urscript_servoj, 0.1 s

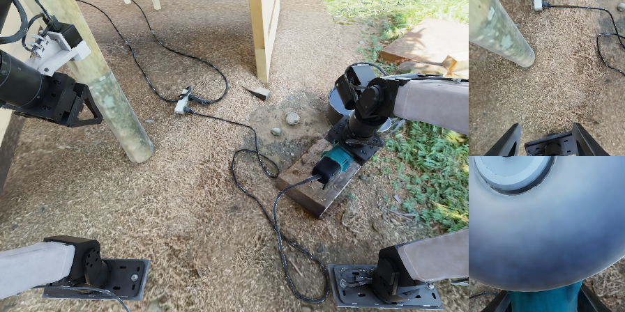R joints 13 83 58 -49 15 59, 298 -280 134, 29 -19 -94, -73 -68 -9, 60. L joints -7 64 88 -88 4 7, 211 277 334, 44 -12 -89, -26 -97 0, 56. Camera -82 -4 600, 61 3 -79, 3 -100 -2
servoj([0.2246, 1.4547, 1.0043, -0.8527, 0.2584, 1.0323]) # right
rq_move(90) # right
servoj([-0.1190, 1.1084, 1.5442, -1.5273, 0.0755, 0.1300]) # left
rq_move(100) # left

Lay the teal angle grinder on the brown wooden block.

servoj([0.2242, 1.4972, 0.9314, -0.6943, 0.1988, 0.9919]) # right
rq_move(203) # right
